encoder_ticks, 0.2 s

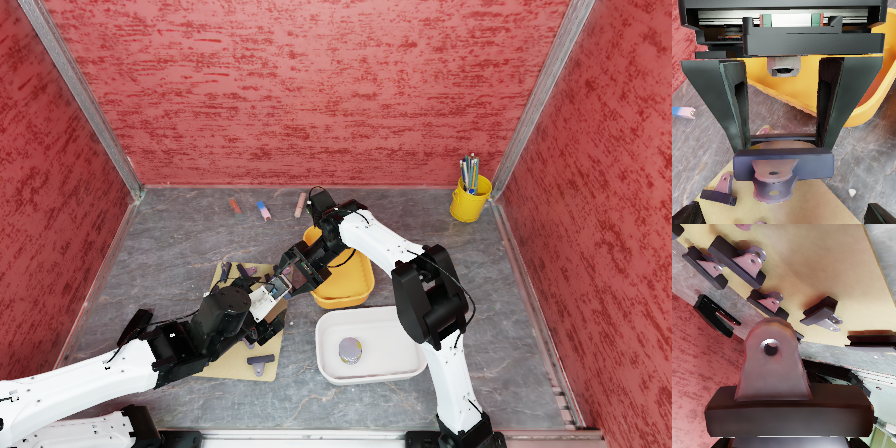R joints 33 124 104 -59 -51 71, 310 47 141, -32 71 -62, -62 -66 -43, 50. L joints -52 64 36 -6 -21 16, 257 75 175, 76 -38 -52, -63 -65 -43, 79. Camera -128 -62 888, 63 0 -77, 0 -100 0
2418,3462,3229,1377,1463,2851,50,1459,2778,2458,1982,1808,2235,79

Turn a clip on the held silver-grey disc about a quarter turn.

2418,3470,3240,1369,1464,2851,40,1458,2776,2458,1979,1809,2234,79
